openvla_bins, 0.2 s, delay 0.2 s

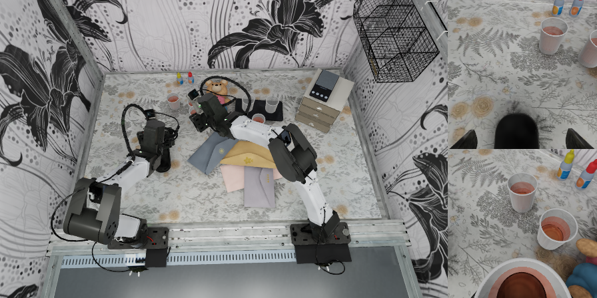R -107 -134 1074, -53 -23 81, 74 -60 31, 49. L -248 -64 1027, -14 -43 89, 99 -15 8, 76. Camera 995, 0 -46 -89

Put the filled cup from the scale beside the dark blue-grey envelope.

127 134 137 128 128 128 131 128 128 128 128 128 128 209
